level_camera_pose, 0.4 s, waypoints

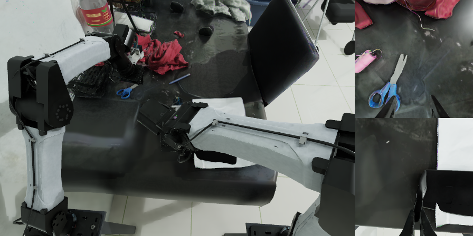R -6 524 247, 1 93 37, 100 -1 2, 9. L -187 550 532, 11 95 31, 95 0 -32, 45. Camera 615, -3 84 54, 100 3 0
R498631312501593537600499502009 L453637383511595531595500468045

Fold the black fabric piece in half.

R502625311502591541600499498000 L453637383511595530595500468046
